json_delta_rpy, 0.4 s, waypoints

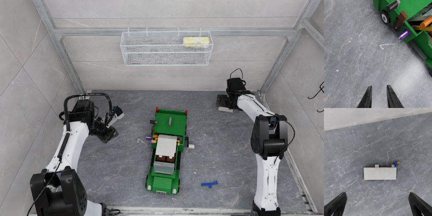R 576 -303 88, 54 -15 -83, -23 -97 2, 93. L 334 279 180, 36 -37 -86, -70 -72 2, 24. Camera -111 65 899, 63 0 -78, 0 -100 0

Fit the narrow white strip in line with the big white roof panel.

{"right": {"position": {"x": 16.0, "y": -10.0, "z": -14.0}, "rotation": {"roll": 0.9, "pitch": -0.7, "yaw": 0.6}, "grip": 1.00}, "left": {"position": {"x": 5.2, "y": 3.9, "z": 1.2}, "rotation": {"roll": 0.3, "pitch": -1.5, "yaw": 0.0}}}
